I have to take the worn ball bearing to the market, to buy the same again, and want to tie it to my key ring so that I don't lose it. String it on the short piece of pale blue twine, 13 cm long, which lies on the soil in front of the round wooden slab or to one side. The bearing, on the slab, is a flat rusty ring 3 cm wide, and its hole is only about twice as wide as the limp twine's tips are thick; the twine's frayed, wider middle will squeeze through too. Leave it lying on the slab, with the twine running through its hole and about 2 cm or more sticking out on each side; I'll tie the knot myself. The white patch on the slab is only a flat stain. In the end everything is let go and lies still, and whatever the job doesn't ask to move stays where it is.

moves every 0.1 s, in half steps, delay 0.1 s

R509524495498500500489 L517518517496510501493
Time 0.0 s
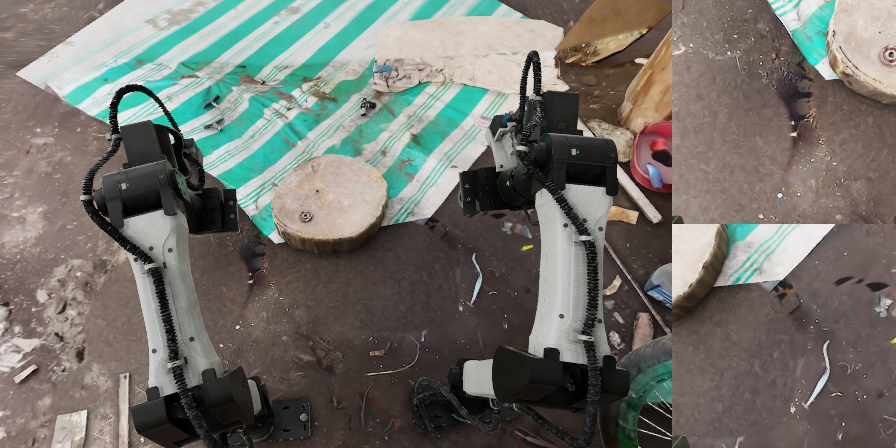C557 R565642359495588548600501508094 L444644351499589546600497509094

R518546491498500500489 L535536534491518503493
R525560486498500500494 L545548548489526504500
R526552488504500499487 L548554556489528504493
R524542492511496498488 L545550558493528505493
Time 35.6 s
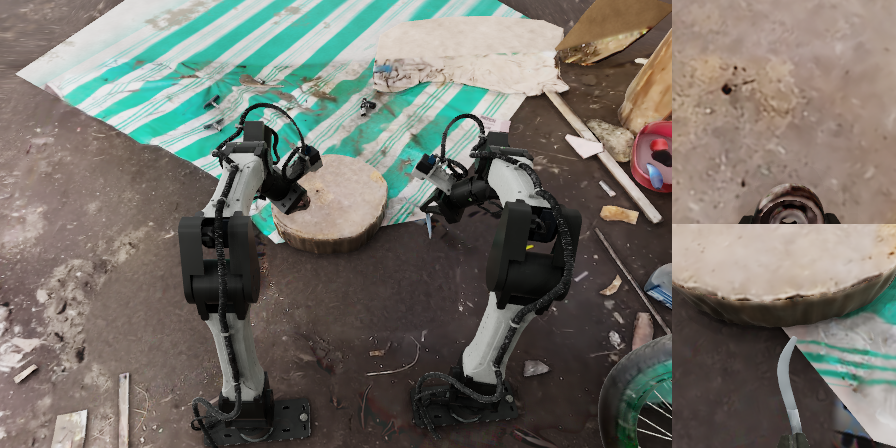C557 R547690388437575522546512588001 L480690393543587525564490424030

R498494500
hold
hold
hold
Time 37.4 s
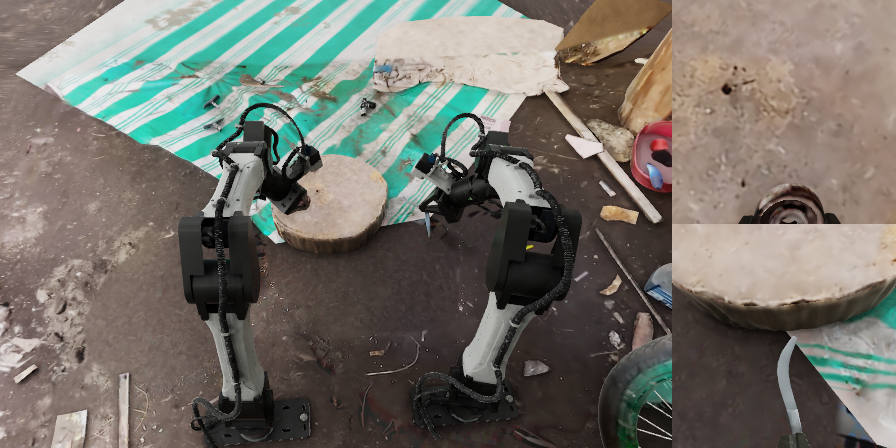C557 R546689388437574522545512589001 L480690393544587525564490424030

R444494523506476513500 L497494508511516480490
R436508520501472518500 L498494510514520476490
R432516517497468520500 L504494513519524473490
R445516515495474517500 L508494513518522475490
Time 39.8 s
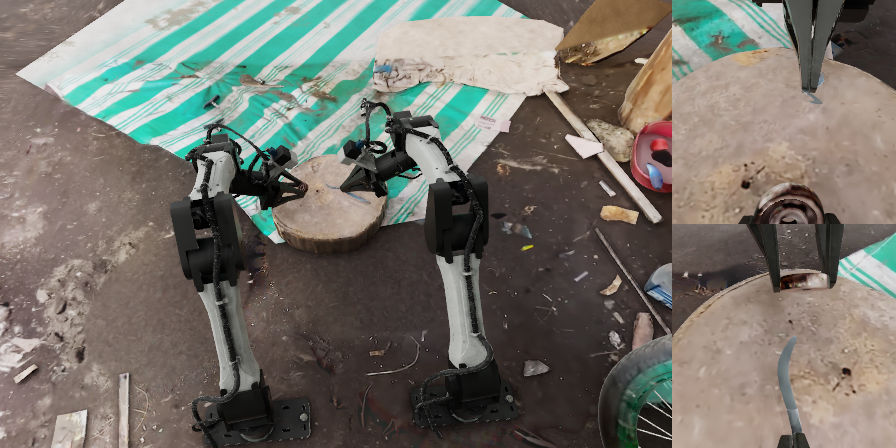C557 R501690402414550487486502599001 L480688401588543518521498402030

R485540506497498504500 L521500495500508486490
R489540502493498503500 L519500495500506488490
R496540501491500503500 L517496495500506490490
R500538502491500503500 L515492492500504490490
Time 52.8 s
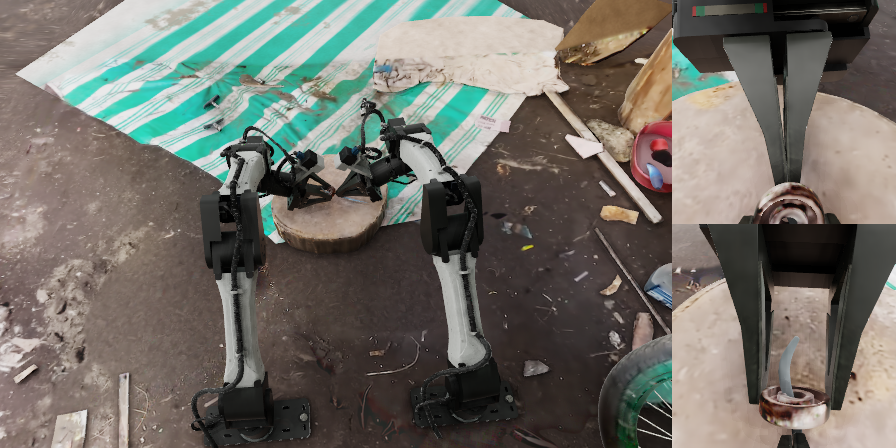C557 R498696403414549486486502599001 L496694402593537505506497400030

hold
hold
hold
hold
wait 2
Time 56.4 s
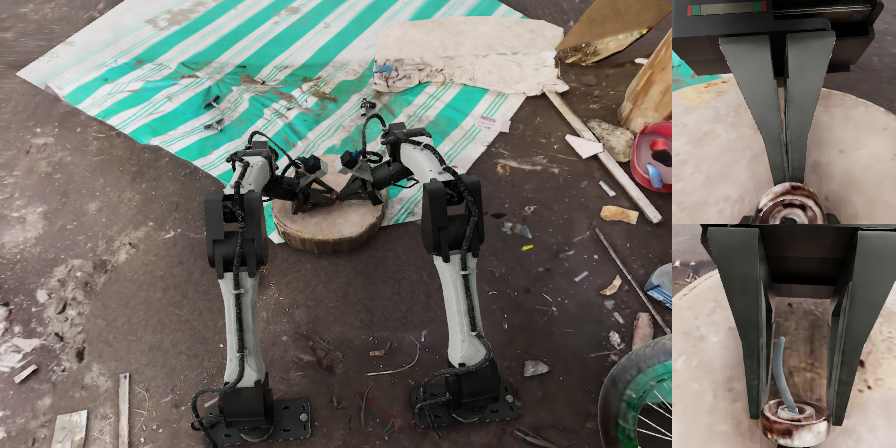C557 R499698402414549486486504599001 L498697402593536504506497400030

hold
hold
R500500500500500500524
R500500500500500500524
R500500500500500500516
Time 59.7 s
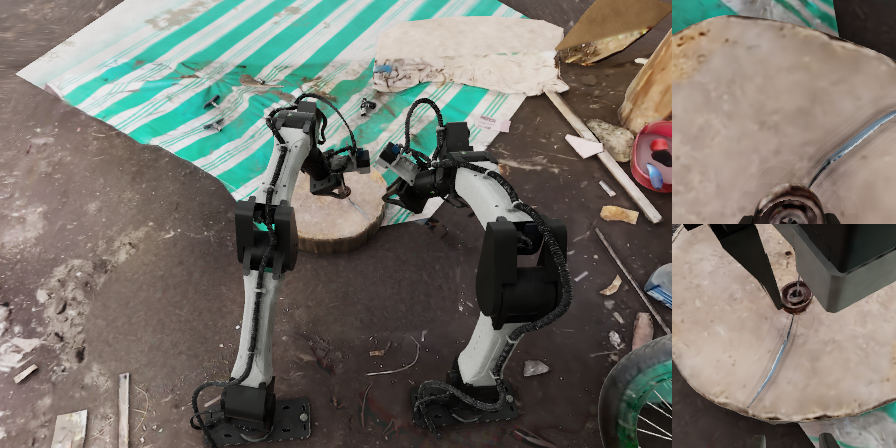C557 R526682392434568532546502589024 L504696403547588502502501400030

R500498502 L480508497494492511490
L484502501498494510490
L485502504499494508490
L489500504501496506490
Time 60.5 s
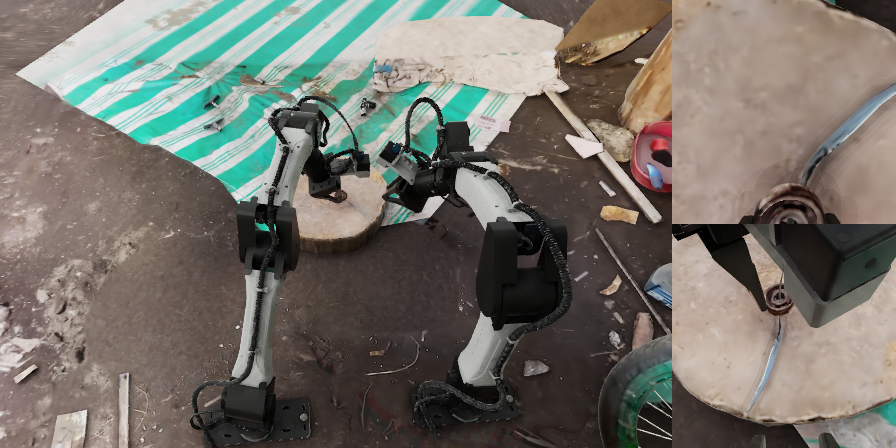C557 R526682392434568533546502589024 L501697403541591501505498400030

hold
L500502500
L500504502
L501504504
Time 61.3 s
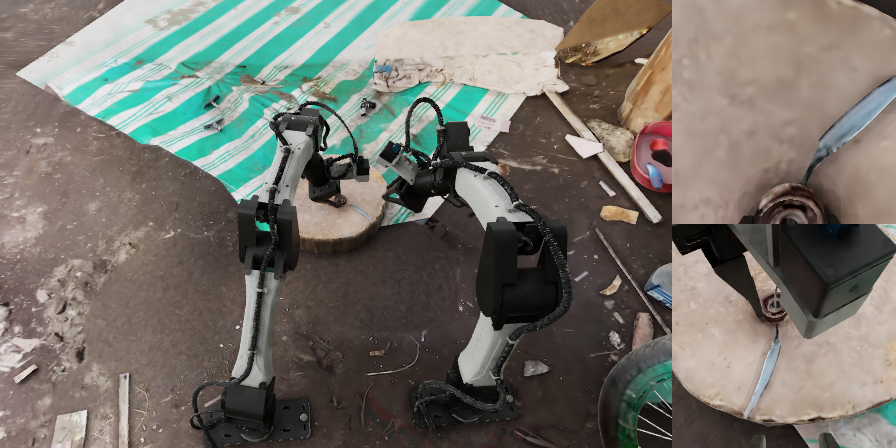C557 R526681392434568533546502589024 L501700402541591498505496400030

hold
hold
L500500502500500500523
L500500502500500500523
L500500502500500500519
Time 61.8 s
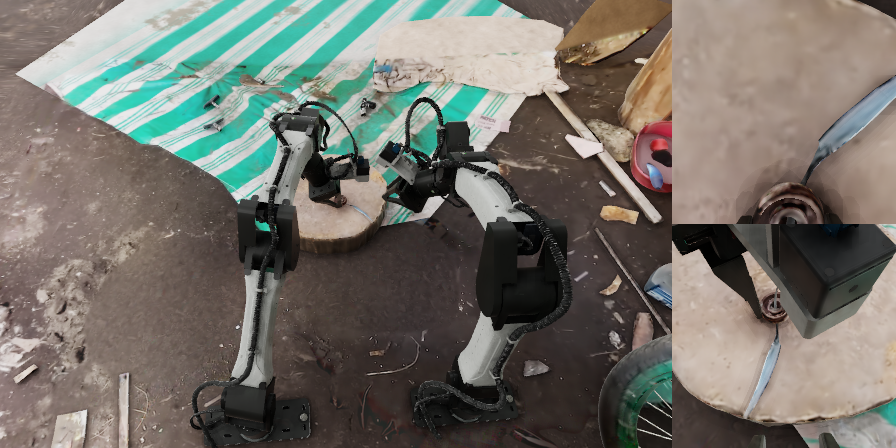C557 R526681392434568533546502589024 L501700402541591499505497400052

hold
hold
hold
L492476497501498496500
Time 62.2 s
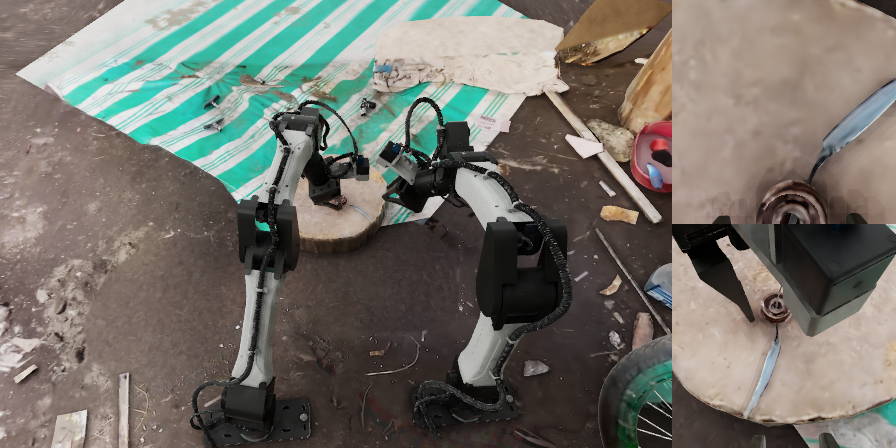C557 R526681392434568533546502589024 L501700402541591499505496400052

L487450496501494492500
L473426494505486483500
L464406494509480471500
L459388489512476463500
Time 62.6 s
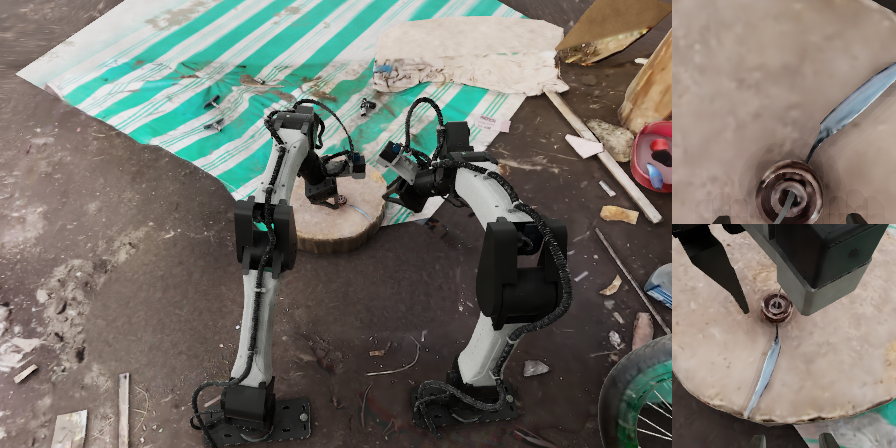C557 R526682392434568533546502589024 L496698400543590497511491401052

L462368500521474457500
L485388508524484465500
L504418511520492475500
L517450509517500483500
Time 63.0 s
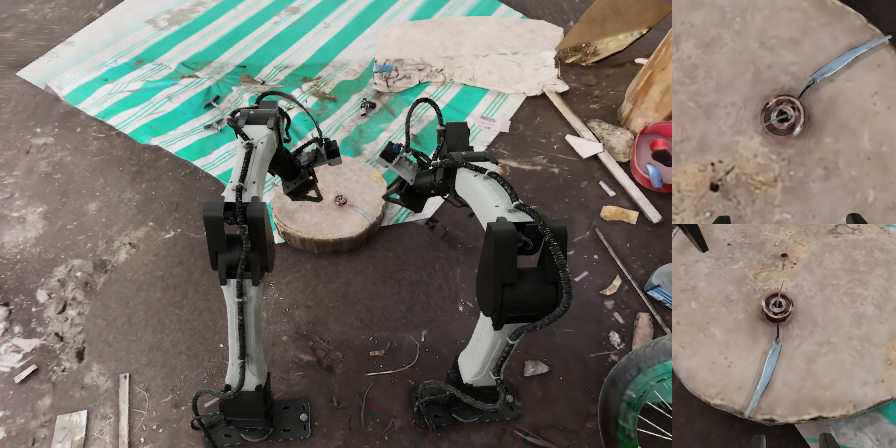C557 R526682392434568533546502589024 L488686400554584508523494403052

L521464506512502488500
L520466503512502490500
L518464503513502492500
L514466502511502494500
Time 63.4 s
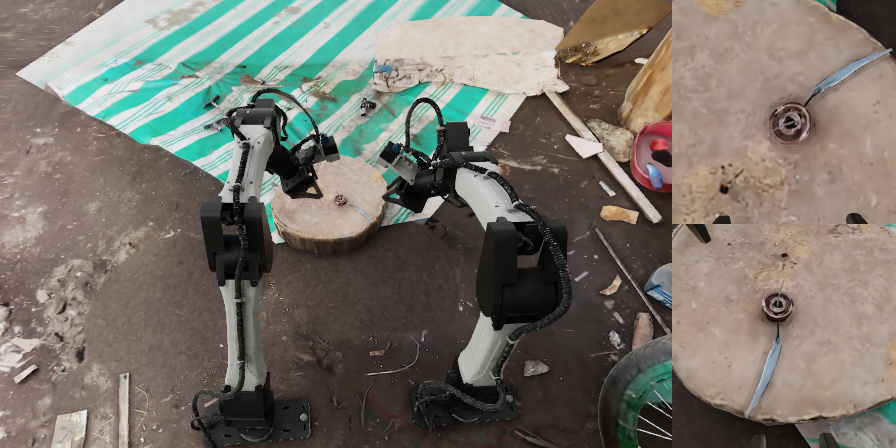C557 R526682392434568533546502589024 L489685400557582508523494403052

L512468502511502496500
L508478503507502497500
L504492503
hold
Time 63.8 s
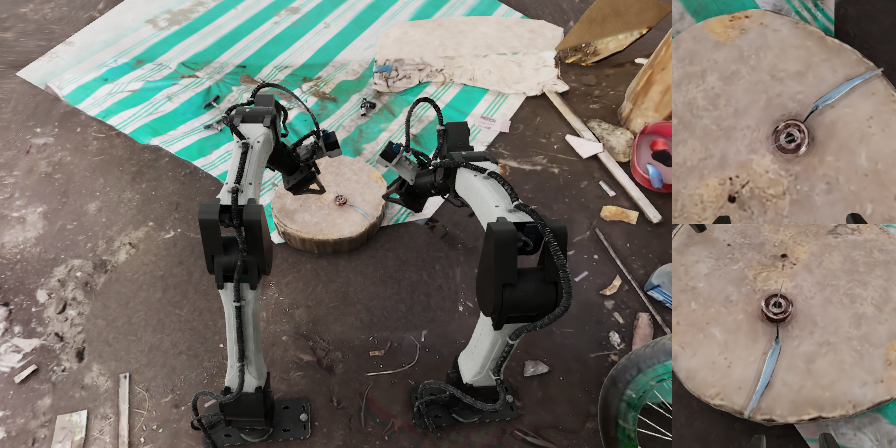C557 R526681392434568533546502589024 L491681400559580511522498402052

hold
hold
hold
hold
L498504500
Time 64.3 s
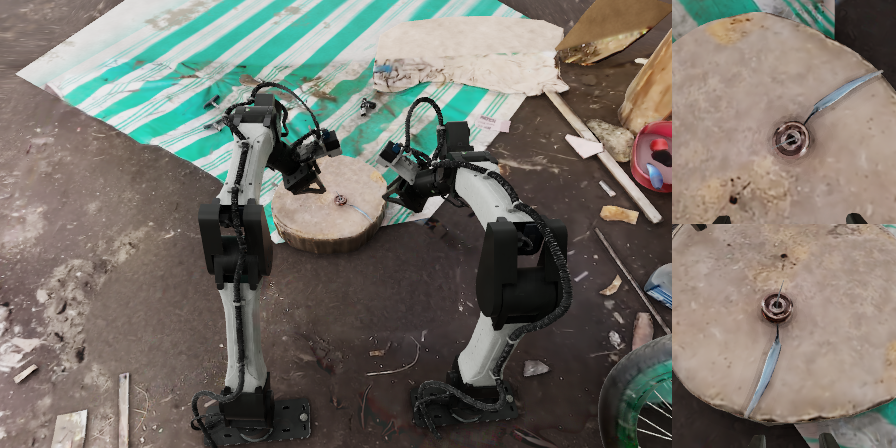C557 R526681392434568533546502589024 L491681401559580512522499402052

L498508498
L498508498
L498508498
L498508498
L498508498
L499510496
L498508498
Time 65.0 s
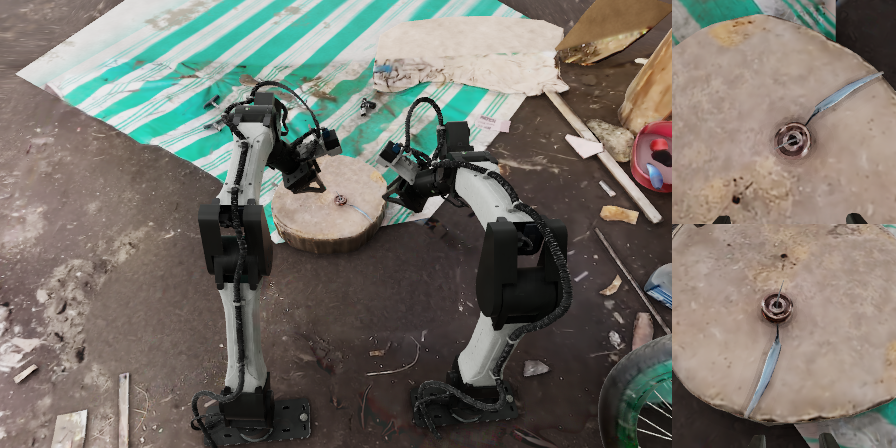C557 R526681392434568533546502589024 L491680401559580512522499402052

done
